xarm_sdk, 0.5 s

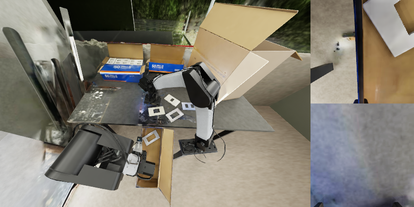R 313 -34 15, 19 -2 -98, -26 -97 -3, 68. L 8 71 -124, 42 -4 -91, -14 -99 -2, 4. Camera -86 -3 559, 59 -8 -80, -8 -100 4
right.set_servo_cartesian([313.0, -33.6, 15.0, -178.0, -10.8, -15.3])
right.set_gripper_position(612)
left.set_servo_cartesian([8.4, 70.9, -123.6, -178.9, -25.1, -8.6])
left.set_gripper_position(33)

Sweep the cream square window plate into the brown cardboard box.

right.set_servo_cartesian([210.9, -21.9, 15.7, -180.6, -10.3, -21.1])
right.set_gripper_position(619)
left.set_servo_cartesian([8.3, 70.8, -123.6, -178.9, -25.1, -8.6])
left.set_gripper_position(0)
